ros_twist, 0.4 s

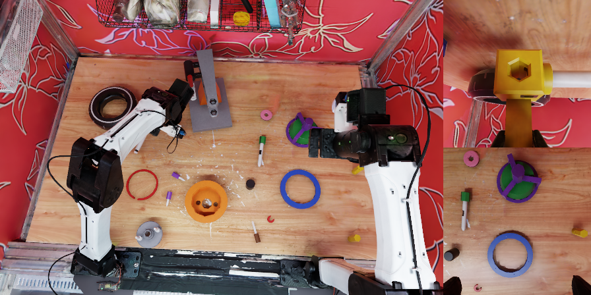R 306 -293 249, 37 0 -93, 0 -100 0, 93. L 438 239 97, 31 64 -70, -94 33 -10, 20. Camera 24 -38 890, 38 2 -93, 5 -100 -1

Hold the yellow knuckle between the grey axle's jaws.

right_twist: {linear: {x: 0.000, y: 0.000, z: 0.000}, angular: {x: 0.00, y: 0.00, z: 0.00}}
right_gripper: {position: 0.093}
left_twist: {linear: {x: -0.002, y: 0.001, z: -0.003}, angular: {x: 0.02, y: 0.01, z: 0.00}}
left_gripper: {position: 0.000}
